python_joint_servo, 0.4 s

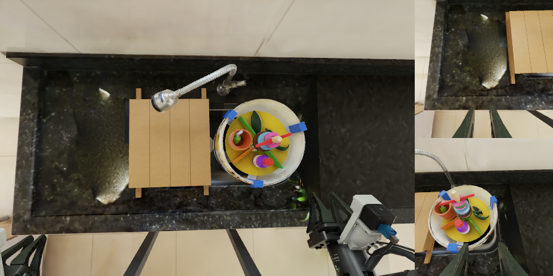R joints -12 68 54 -23 -8 -6, 365 -282 283, 80 -3 -60, -3 -100 1, 40. L joints 22 67 61 -51 13 19, 288 308 261, 57 0 -82, 0 -100 0, 22. Camera 459 -10 692, 8 -7 -99, -1 -100 6
right.servo_j([-0.204, 1.193, 0.950, -0.401, -0.137, -0.112])
right.gripper.move(0.040)
left.servo_j([0.392, 1.175, 1.069, -0.893, 0.222, 0.330])
left.gripper.move(0.022)

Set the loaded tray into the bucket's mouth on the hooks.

right.servo_j([-0.209, 1.187, 0.936, -0.413, -0.153, -0.127])
